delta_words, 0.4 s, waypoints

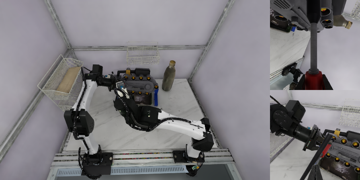R -80 469 369, -36 21 91, 93 -2 37, 0. L -89 567 521, 87 43 23, 33 -86 39, 24. Camera 881, 0 77 64, 100 0 0

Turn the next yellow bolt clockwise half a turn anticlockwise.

R right 2 up 3 tipaway 0 L left 1 down 3 away 6 tipaway 1 ccw 1 tipleft 1 close 24
